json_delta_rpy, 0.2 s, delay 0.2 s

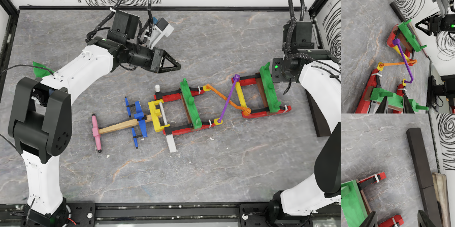R 403 -370 124, 37 -36 -86, -17 -93 31, 49. L 414 -26 148, -3 -91 -42, -57 -33 75, 17. Camera -7 5 853, 36 -2 -93, -1 -100 2

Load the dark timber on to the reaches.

{"right": {"position": {"x": -10.7, "y": -51.1, "z": -15.3}, "rotation": {"roll": 4.9, "pitch": 0.6, "yaw": 1.1}, "grip": 0.55}}
